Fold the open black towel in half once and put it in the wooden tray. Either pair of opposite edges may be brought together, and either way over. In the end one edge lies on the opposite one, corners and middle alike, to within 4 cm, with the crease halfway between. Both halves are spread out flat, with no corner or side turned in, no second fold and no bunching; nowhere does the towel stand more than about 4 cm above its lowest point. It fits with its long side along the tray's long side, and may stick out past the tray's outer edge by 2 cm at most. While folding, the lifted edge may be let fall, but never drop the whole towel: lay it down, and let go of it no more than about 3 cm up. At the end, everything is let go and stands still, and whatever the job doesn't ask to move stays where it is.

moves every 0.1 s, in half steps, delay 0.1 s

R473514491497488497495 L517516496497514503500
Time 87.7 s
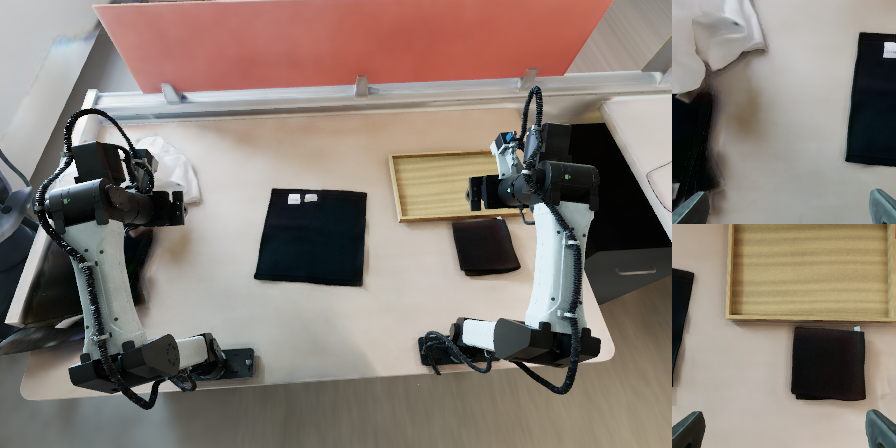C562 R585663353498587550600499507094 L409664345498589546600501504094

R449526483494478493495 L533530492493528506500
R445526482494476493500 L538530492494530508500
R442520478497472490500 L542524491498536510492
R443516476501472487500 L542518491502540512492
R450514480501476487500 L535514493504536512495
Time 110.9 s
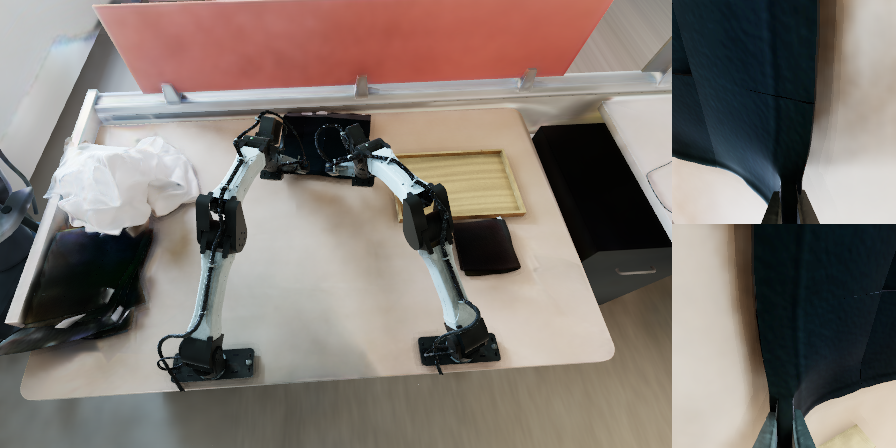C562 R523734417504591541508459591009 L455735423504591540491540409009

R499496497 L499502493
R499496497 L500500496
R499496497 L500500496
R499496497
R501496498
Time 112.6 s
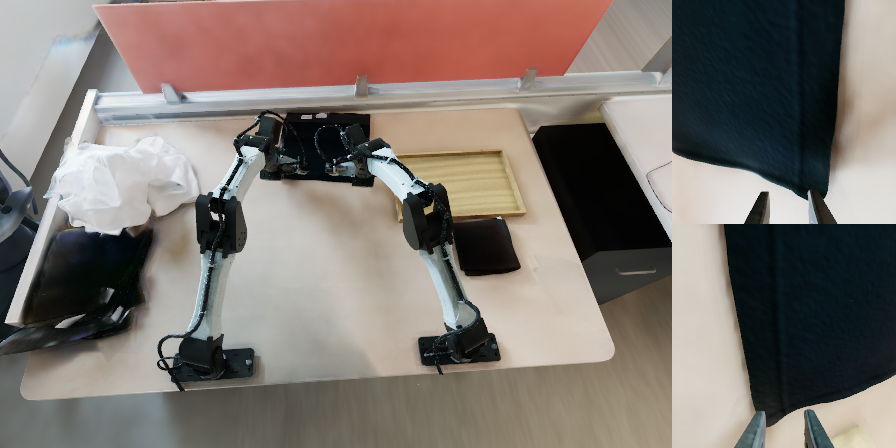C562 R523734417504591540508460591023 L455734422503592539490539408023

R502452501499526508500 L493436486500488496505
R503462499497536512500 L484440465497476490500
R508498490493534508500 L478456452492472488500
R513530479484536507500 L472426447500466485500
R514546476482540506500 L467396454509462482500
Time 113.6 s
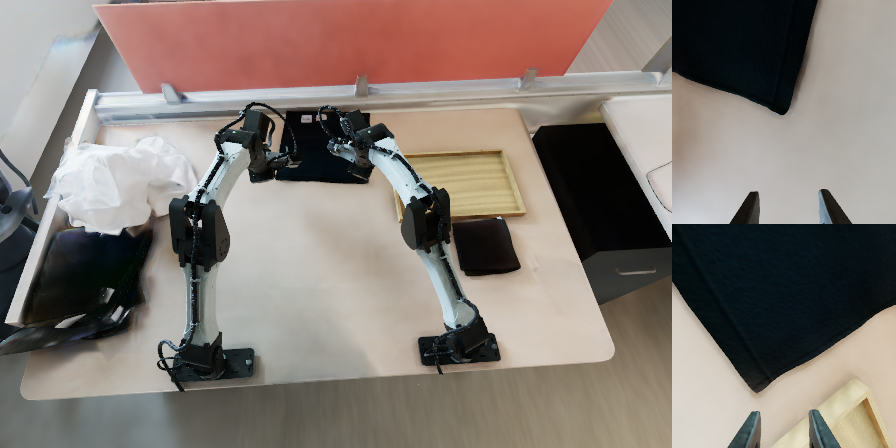C562 R523722416505592539545463581029 L449716406502594535520534408035

R505532483490540509500 L458420461515458480500
R504532484490538509500 L459424462515462480500
R504530484490538509505 L458420459517460481508
R503534482489540511505 L455422451515458478508
R503536482488536508500 L460432455515462480500
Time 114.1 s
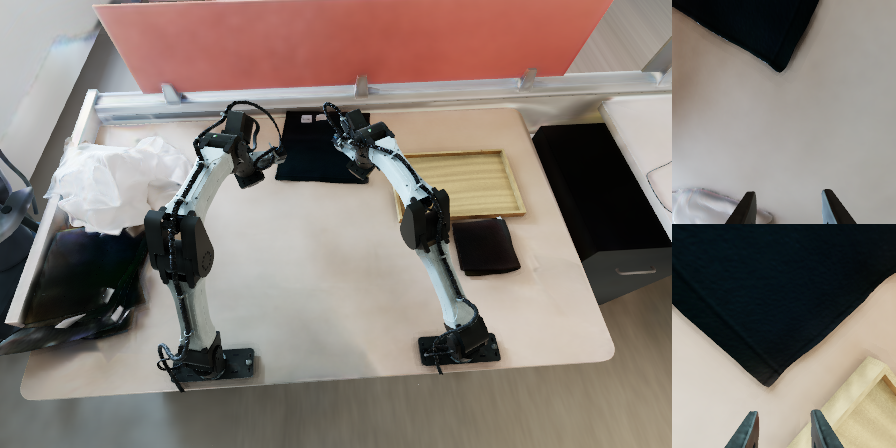C562 R524721415506593537564468570032 L443706397501593537543533416041

R503538482488538508500 L458430455513460479500
R503536482489540511500 L458432450513460479500
R504538480488536508500 L461442447510464480500
R506538479488538508505 L459444438506462479508
R507536477487540510505 L459442431505460478508
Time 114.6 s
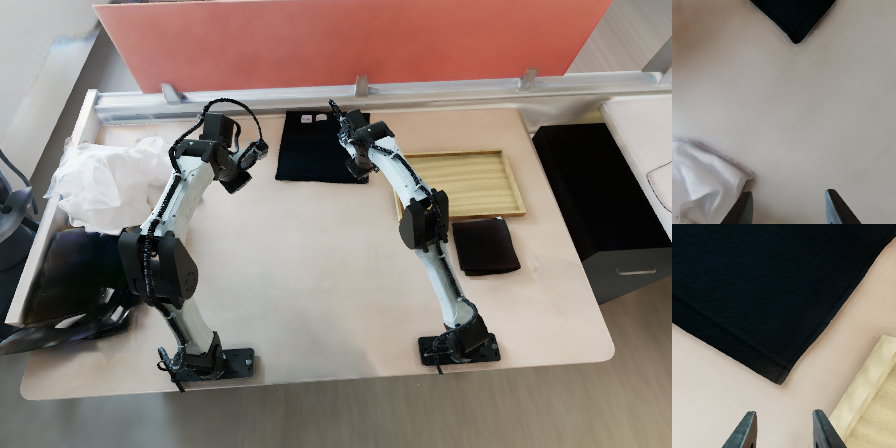C562 R524722414506594535580475555034 L436696388500591542563533430044

R506536479488536508500 L462450435504464480500
R507536477488538508500 L462452428503464477500
R507532477488540508500 L462452424503462477500
R508528480488538508500 L467458428501466477500
R508522480490538509500 L468456426503464477508
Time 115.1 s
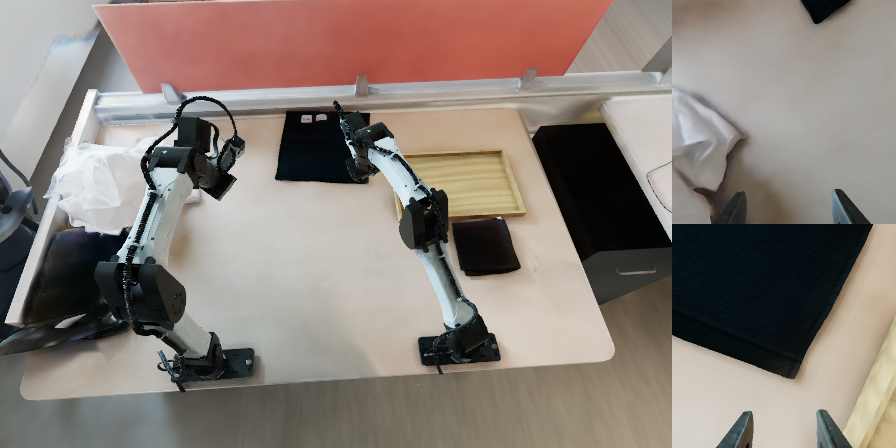C562 R524724412506595531591483537037 L428686378498590544580528447050

R508522480491540511500 L467456422502464475508
R508520481492538510500 L469464427501468477500
R507512483494538510506 L468462424501466477500
R503490493499540513506 L470462421501464477500
R505488493499538513500 L474466427501468477500
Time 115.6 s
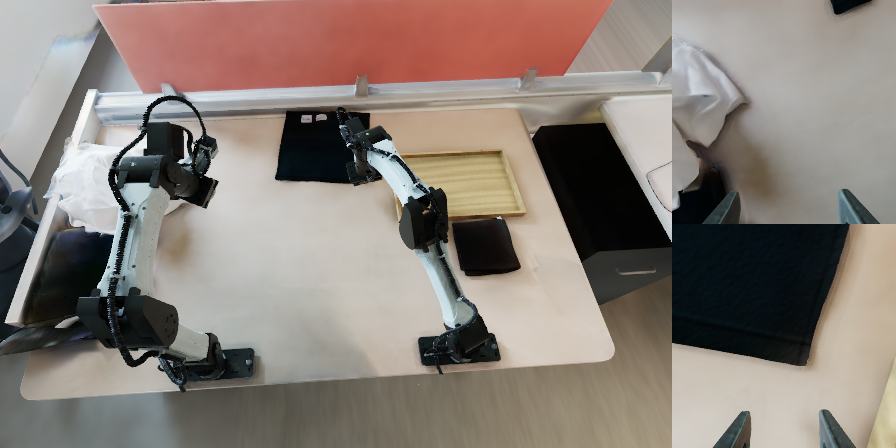C562 R524729408506597523598489518041 L421677367497589546592521466058

R508488490499540513500 L473462424501466477508
R508488490499540513500 L474462427503466477508
R510486491500538511500 L477462430503468477505
R508478501504528510500 L486466449505478483500
R508476506506520507500 L491464458509482484500
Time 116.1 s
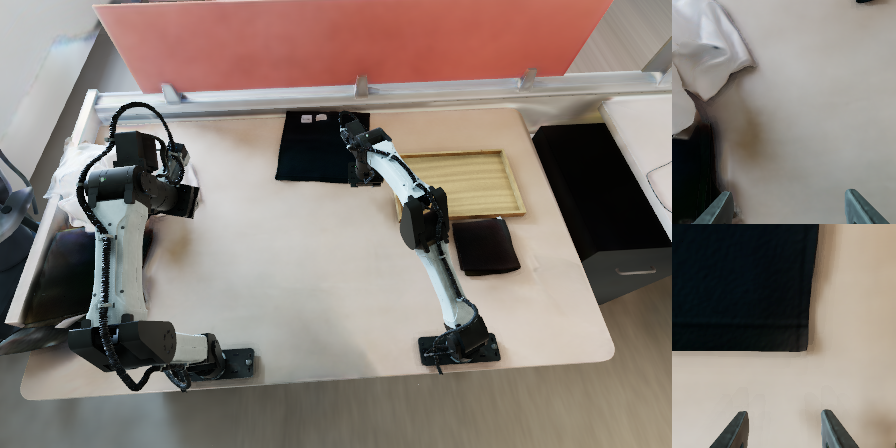C562 R524731405506598518600495498043 L414672355496590543598511486066

R507474509507512505500 L494466463508484486500
R506476511507508503500 L491466464508484486500
R506476511507506503500 L492464467509486489500
R506476511507506503500 L495468470511488489500
R506478511507504503500 L499470471511490489500
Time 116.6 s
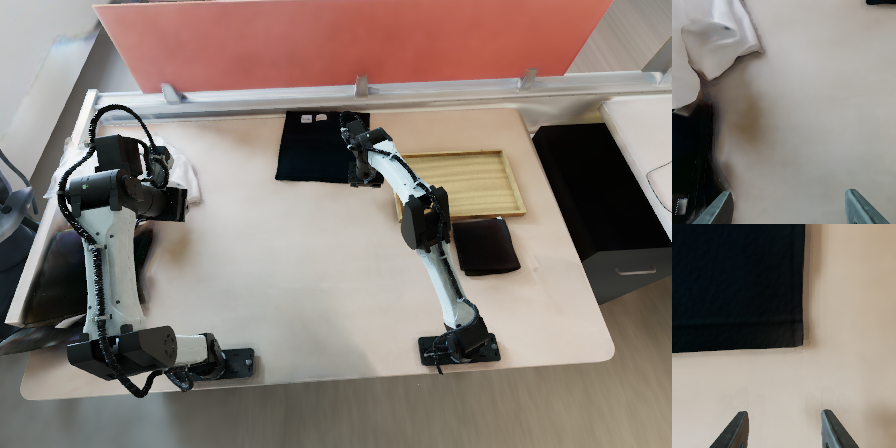C562 R525730405505598518600497492043 L411669350496590542600506496066

R503484508 L500472474510490491500
R503494503 L499472476510492491500
R500504500 L498472478510492491500
R501508498 L499474480510494491500
R499506497 L504476484509496493500
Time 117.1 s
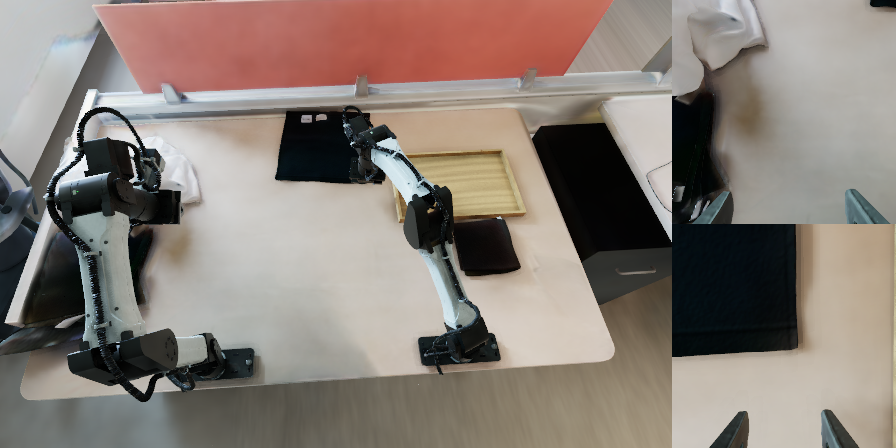C562 R525727406503598522600499491043 L409667347496590542600504501066

R501506498 L507478488511498494500
R499506497 L506480490510498496500
R498502499 L506480492510498496500
L506482492510498496500
L505484493508498497500
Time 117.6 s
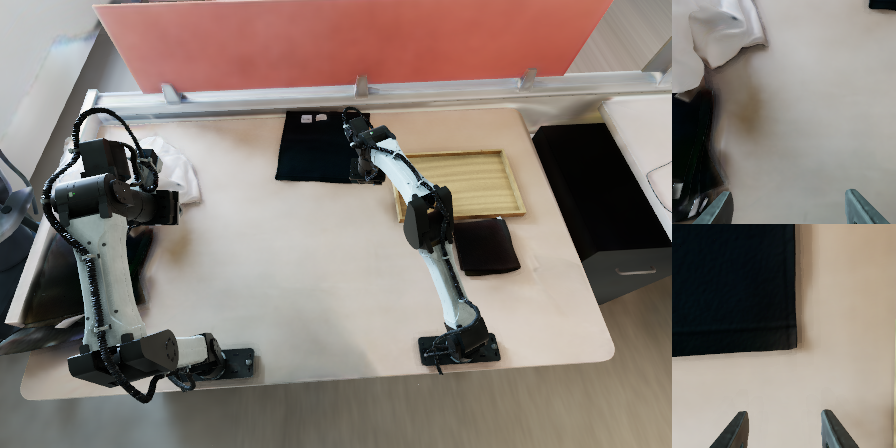C562 R525727406504598521600498491043 L409666346497590543600502502066

L503490497505498498500
hold
hold
L498502504
L497502503
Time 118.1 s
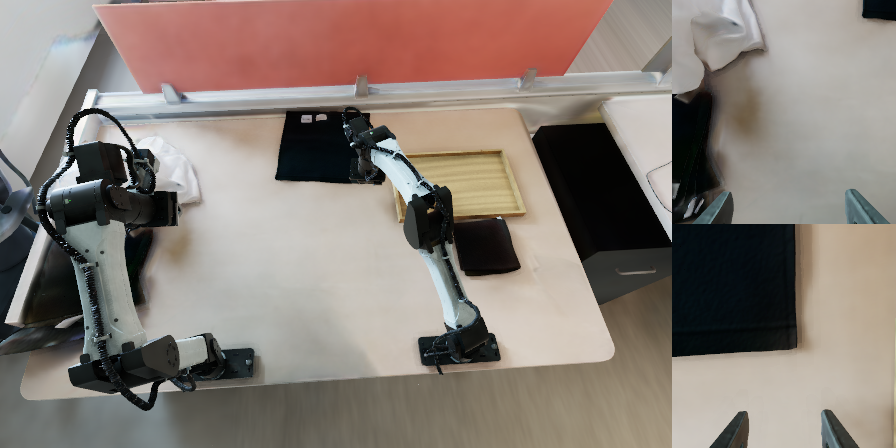C562 R525727406504598521600498491043 L410664345498589546600501503066

L497502503
L498502504
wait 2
R501504498
R501506498
R500506500498488495500 L515514526500512504500
R499506502499476493500 L530524549498524510500
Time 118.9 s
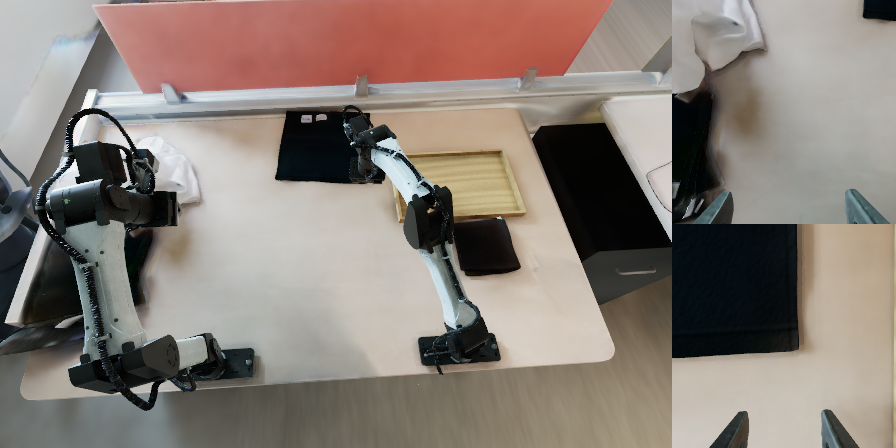C562 R525726406503597522600499491043 L410664345498589546600501503066

R500510504497472490500 L534530559497528512500
R505524498495466487500 L536540571496532516500
R505530498493462484500 L532542576498534521500
R507538494490464483500 L528538568500532522500
R506540496490462483500 L529542570499534523495
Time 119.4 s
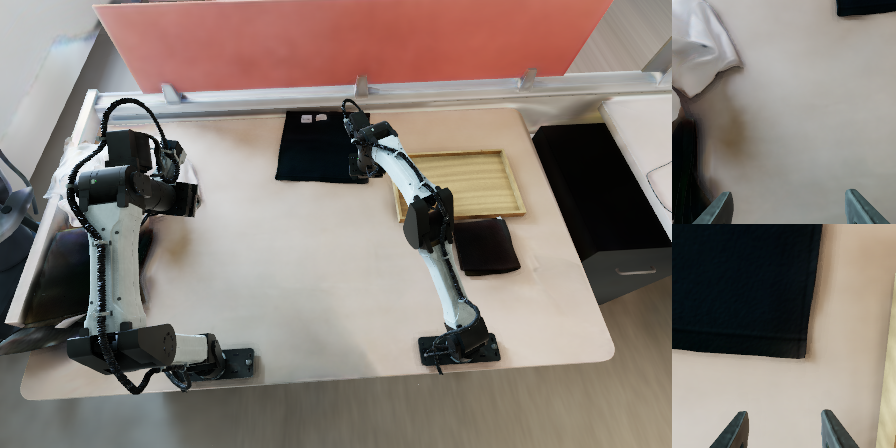C562 R524722409501596527600497506043 L418669355503589545599503486066

R506542496491460481500 L531544573498536525495
R510544491488464482500 L528542570499534523500
R509542493491462481500 L529540572501536524500
R509540495491460481500 L529534577503536525500
R509540495491462481500 L529526572505534524500
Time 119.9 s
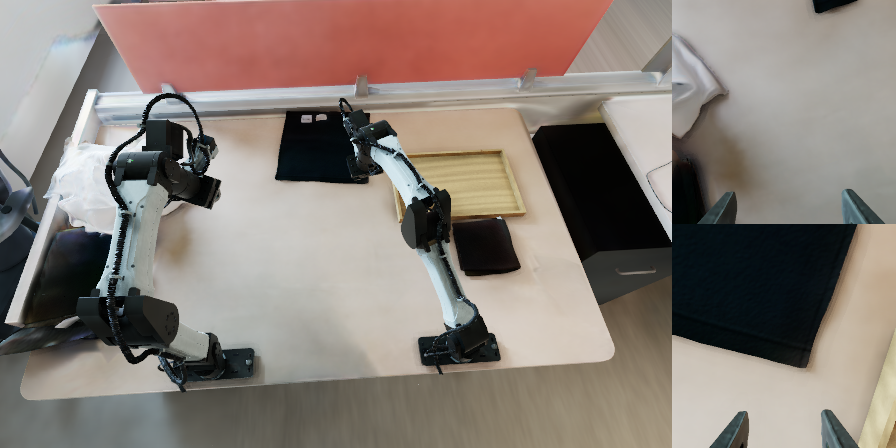C562 R523723410500596527596492527043 L426678366505591540593510465062

R508540497492462482500 L534526576505536524494
R510544496491460481500 L534528576505538524494
R511544494491464481500 L531526573506536522500
R510544497491462479500 L532532574505538524500
R508544497491460479500 L534536575505538524500
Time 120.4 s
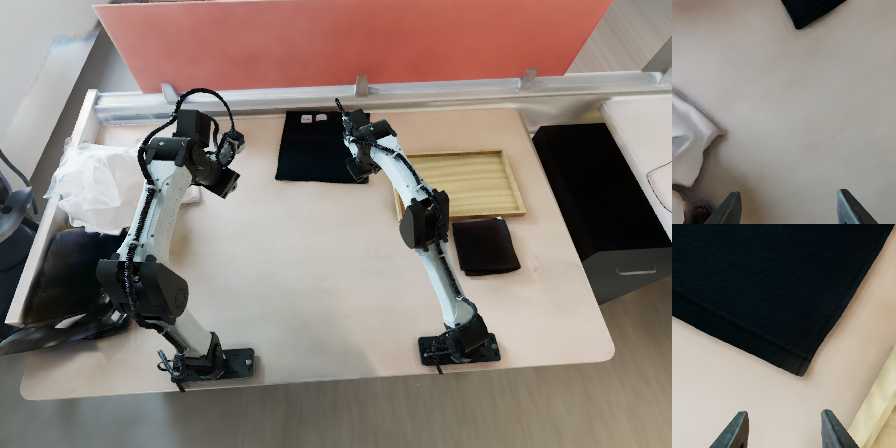C562 R523723411500596528587487547043 L433685378506592538583517446056

R510542497491462479500 L534532570505536524500
R512544492489462478500 L536538571504538523494
R513542495489460478500 L536542571504540523494
R513542495489464478500 L533538568504536523500
R511542494489462478496 L535546566502538522500
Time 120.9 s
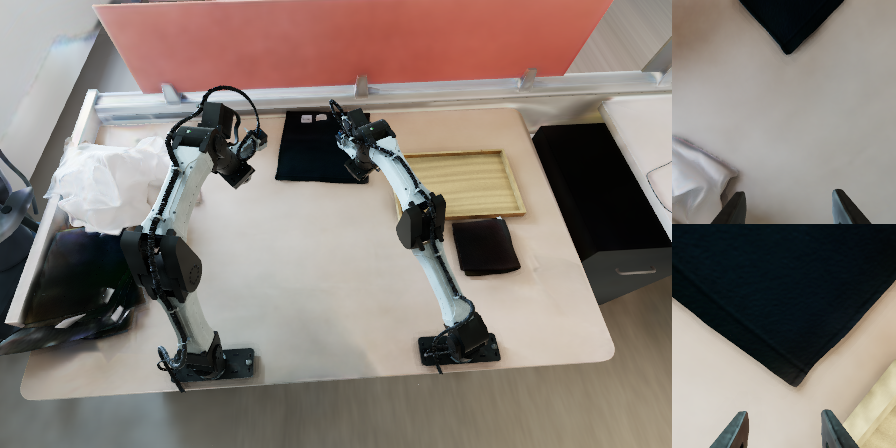C562 R522723413499596529574481564043 L440692389506593537568524430051

R510544496489460478500 L537548567501540524500
R512542498491464479500 L533546561502538522500
R511542500491462479500 L533554557499538523494
R508542501491462479500 L534560555498540525494
R508542501491464479500 L533556552499538523500
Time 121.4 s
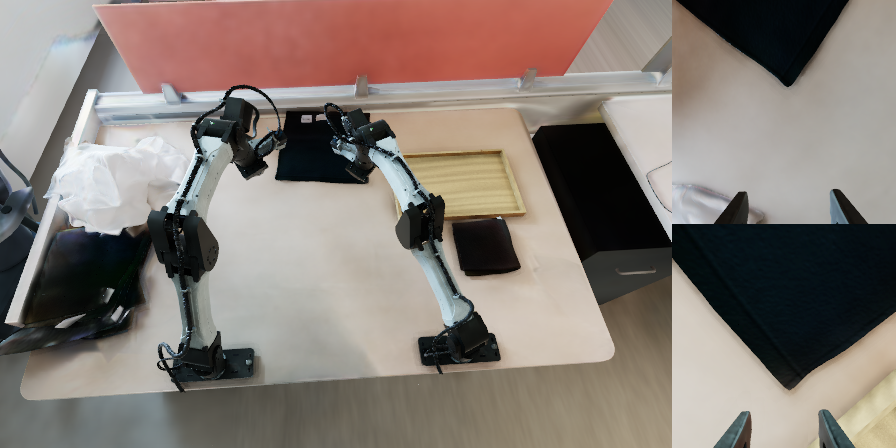C562 R522723413498596529558477578040 L447700401506593537549529418047

R507542503491462479500 L533568546495538524500
R507544503491462479500 L531576541494540526500
R507542505493464480500 L526572532492538525500
R506542507493462480500 L525586523489538528494
R506542507497462481500 L523586518487538527494
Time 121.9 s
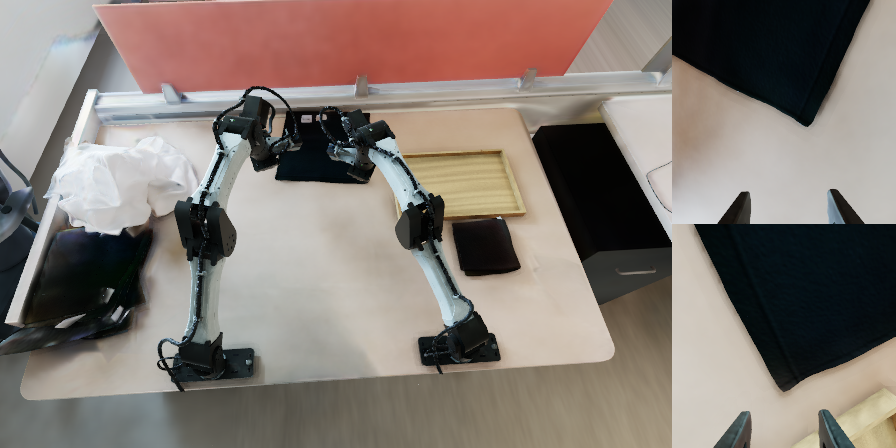C562 R522724413498596528538474589040 L454710413507592538529535411044

R506540507498472484500 L514570503488530523500
R506540507498482488500 L505554489486520518500
R506538507497490490500 L496534477488512514500
R506538507499494493500 L497528481490508513500
R506538507499496493500 L496528483491506511500
